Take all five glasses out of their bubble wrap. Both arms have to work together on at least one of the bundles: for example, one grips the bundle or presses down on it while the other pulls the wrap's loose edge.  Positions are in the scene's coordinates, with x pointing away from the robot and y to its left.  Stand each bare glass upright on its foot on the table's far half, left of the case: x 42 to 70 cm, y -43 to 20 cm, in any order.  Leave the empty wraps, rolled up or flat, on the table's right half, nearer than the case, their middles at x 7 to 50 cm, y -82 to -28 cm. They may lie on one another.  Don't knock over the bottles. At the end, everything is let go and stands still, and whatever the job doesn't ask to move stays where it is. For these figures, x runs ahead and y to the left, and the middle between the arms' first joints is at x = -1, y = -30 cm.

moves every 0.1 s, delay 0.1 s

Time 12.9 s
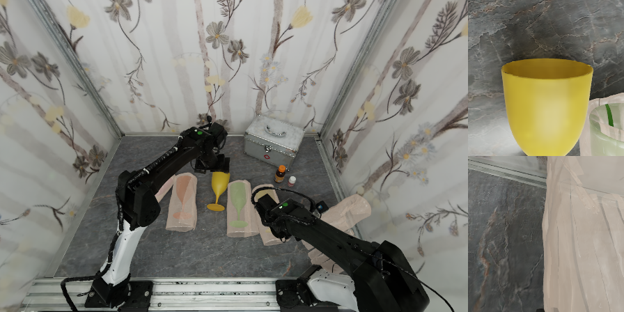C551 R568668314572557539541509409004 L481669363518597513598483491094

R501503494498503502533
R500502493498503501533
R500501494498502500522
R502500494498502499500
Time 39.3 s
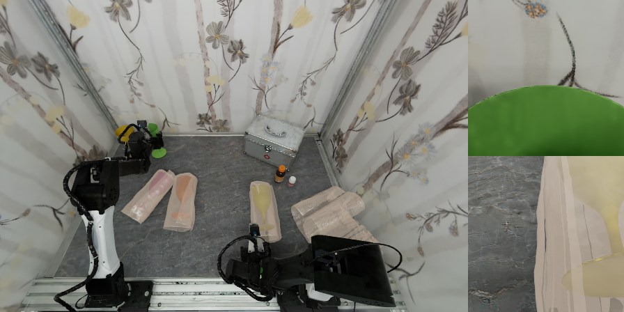C551 R516691307498549587600493506003 L399667421492522597600500508077

R417500494494496519498 L507498502503504499517
R420500494495496517498 L507499501503504499517
R424494494495496516498 L506499501503503500513
R430489494496496515498 L504502499
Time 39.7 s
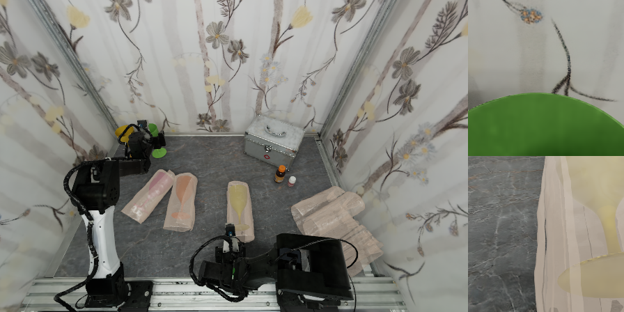C551 R493689306490549587599503510003 L399666421494519598600500506093

R443480495497497514498 L503497491
R456472497499499511498 L504491483
R467462499500500509498 L504476471
R474456500501500509498 L505451463
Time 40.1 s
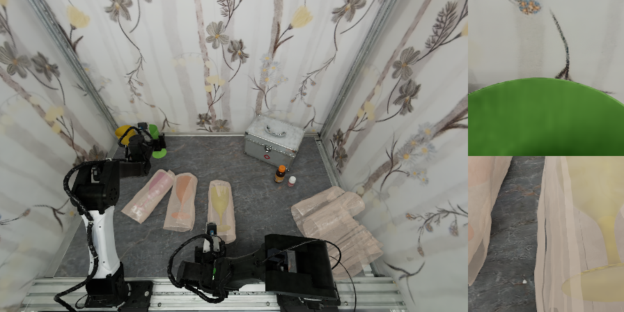C551 R477685305482549585598513513003 L400669420494520598600500506093

R480448500501501509498 L505432456504501500500
R482440500502501510498 L505429451505501500500
R483430501502501510498 L504449455
R487427501503501510498 L504470461
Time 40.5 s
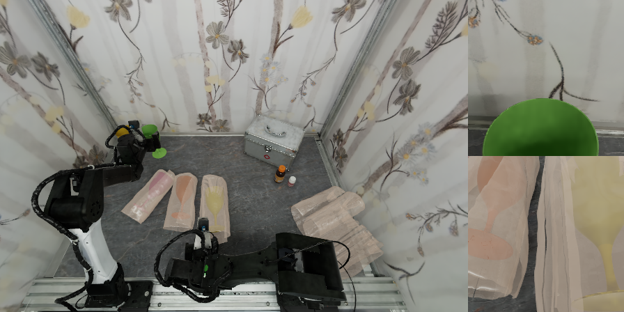C551 R471674304480549585598517513003 L401654407494518598600500506093

R492423502503502508498 L503490476497501500500
R496421502503502507498 L502501486495501500500
R499419502503502506498 L502502493496501500500
R503419502502502505498 L502500494
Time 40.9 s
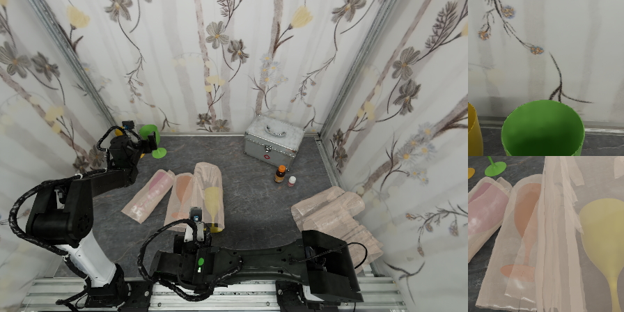C551 R466651304476546585596524514003 L401647398494517598600500506093

R505421501502502505498 L502497495
R506422501502502504498 L502497495
R508434501502502504498 L502496495
R508445502502502503498 L501495497
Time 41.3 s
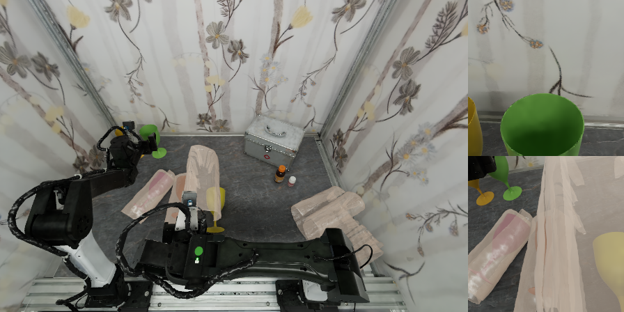C551 R464631304475545586595527514003 L401647398495519598600500505093

R507468502502502501498 L501497498
R505482502
R502491502
R499492502502502503498
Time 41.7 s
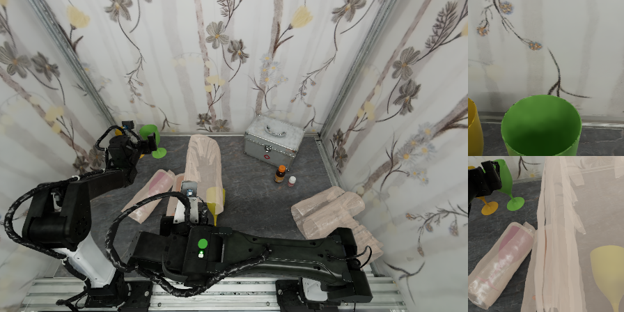C551 R467619304475545586596526514003 L402646397495519598600500505093

R498491502502502505498
R497490502502502505498
R496490502501501505498
R496492501501501505498
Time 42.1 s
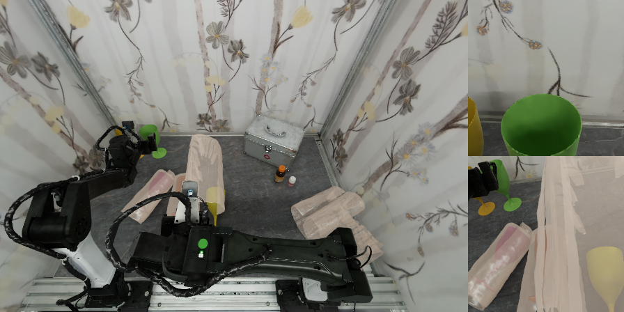C551 R467619304476544586596526513003 L402646397495520598600500505093

R497496501501501503498
R498499500
hold
hold
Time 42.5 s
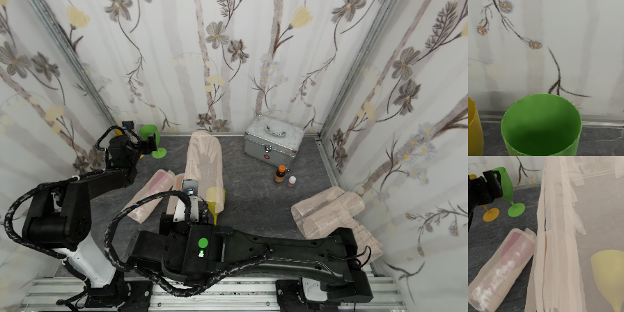C551 R467617305476543587595528512003 L402646397495520598600500505093

hold
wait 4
R509499504500501498498 L509500495496500499500
R519498508500503496498 L517501489492500499500
R539495517500507490498 L532504478484501498500
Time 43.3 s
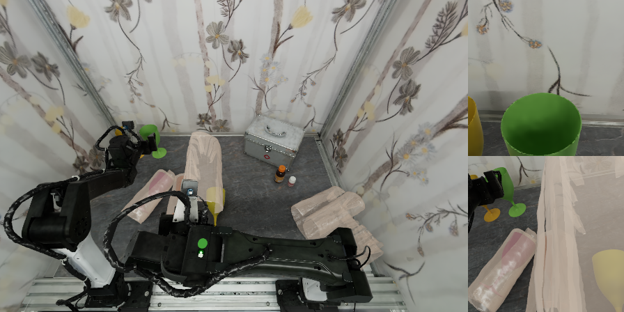C551 R466617305476543587595529512003 L402646396496521598600500504093

R559491524501510486498 L544507469478501498500
R576486528502513483498 L549513463472500498500
R585482526502513483498 L547518461468498498500
R589486519502511480498 L543520461465496498500
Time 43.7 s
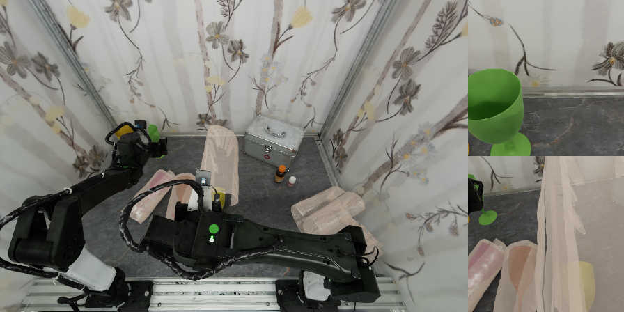C551 R479615312489544589598519503003 L419645388503537593600499498093

R589494512502509478498 L541520459464495499500
R588499503501506476498 L541521455463495500500
R586499496501503477498 L542522452462495500500
R585499491501501478498 L543526449460495501500
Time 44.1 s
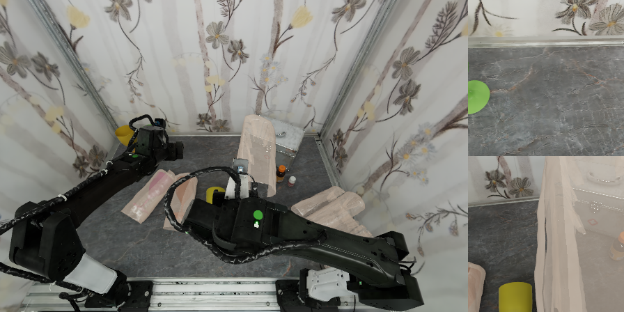C551 R504611316504542591600504494003 L438644377507561579600495495093

R585501487501501478498 L544533448458495502500
R576511486500501479498 L544540444456495504500
R566522486499502480498 L544540442455496504500
R548542487496504482498 L542543442456496504500
